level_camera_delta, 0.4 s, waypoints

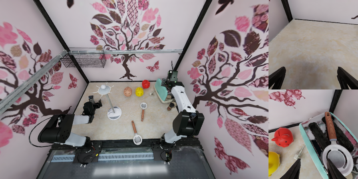R 307 541 533, 16 65 74, 97 3 -24, 49. L -405 715 435, -19 37 91, 98 2 20, 95. Camera 799, 0 77 64, 100 0 0

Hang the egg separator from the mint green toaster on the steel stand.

R577492563489498500498
